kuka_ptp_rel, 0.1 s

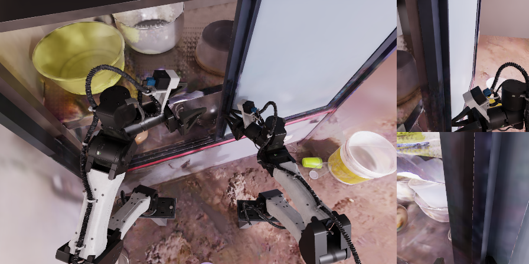R joints 15 51 29 14 -30 -3, 288 -66 255, 70 70 -12, 71 -71 -1, 31. L joints -16 48 79 -34 42 0, 180 62 480, 53 -85 -3, -85 -53 3, 91. Camera -163 46 909, 50 0 -87, 3 -100 2

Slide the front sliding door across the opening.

R: PTP_REL {A1 2.14, A2 0.35, A3 0.15, A4 0.20, A5 2.27, A6 0.08}
R: GRIP(30.0)
L: GRIP(92.5)
